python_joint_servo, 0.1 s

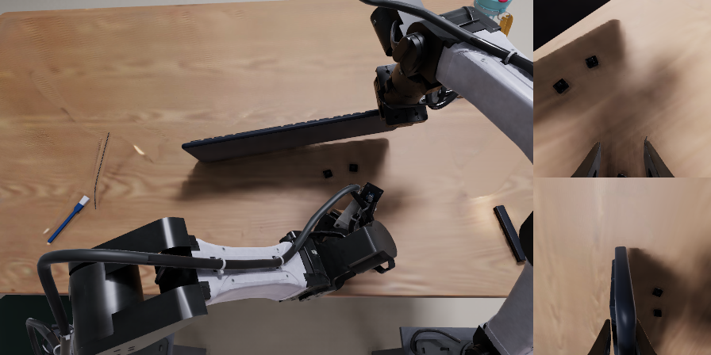R joints 20 110 98 -63 8 102, 410 -187 152, 29 -4 -96, -95 -12 -29, 18. L joints -71 120 67 2 -30 -26, 241 -122 35, 66 -35 -66, -52 -85 -7, 37. Camera 1 -1 720, 44 5 -90, 1 -100 -6
right.servo_j([0.351, 1.923, 1.705, -1.092, 0.146, 1.783])
right.gripper.move(0.018)
left.servo_j([-1.235, 2.094, 1.173, 0.032, -0.528, -0.459])
left.gripper.move(0.037)

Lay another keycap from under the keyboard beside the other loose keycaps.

right.gripper.move(0.013)
left.servo_j([-1.228, 2.197, 1.380, -0.170, -0.802, -0.842])
left.gripper.move(0.038)
